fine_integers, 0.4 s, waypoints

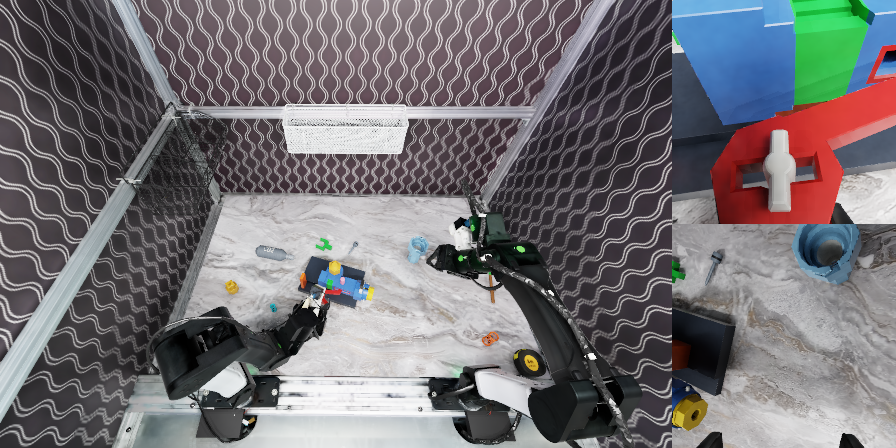R 284 -230 220, 42 32 -85, -6 -92 -38, 55. L 238 101 45, 80 -36 -48, -42 -91 0, 37. Camera -104 45 890, 62 1 -79, 1 -100 0
28386,-23026,21979,-27055,1977,-5745,5462,23818,10121,4544,24764,-5385,14582,3726

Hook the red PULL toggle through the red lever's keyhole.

28398,-23033,21986,-27059,1963,-5774,5622,24946,10623,4736,25261,-3753,15517,0
